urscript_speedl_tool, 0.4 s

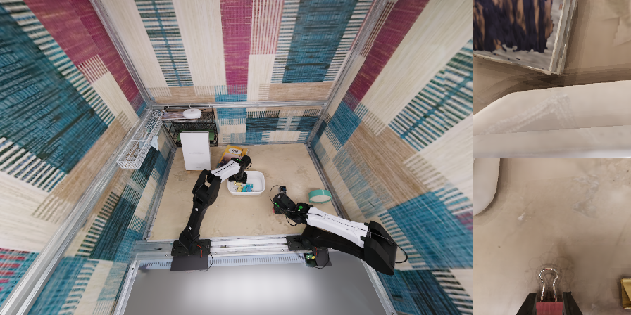R 232 843 316, -7 83 56, 100 6 3, 19. L -10 876 493, -4 99 15, 99 6 -13, 71. Camera 901, -2 78 63, 100 2 0

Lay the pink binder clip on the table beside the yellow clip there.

speedl(in_tool([0.000, 0.002, 0.002, 0.00, -0.01, 0.00]), a=5) # right
rq_move(236) # right
speedl(in_tool([0.000, 0.000, 0.000, 0.00, 0.00, 0.00]), a=5) # left
rq_move(47) # left
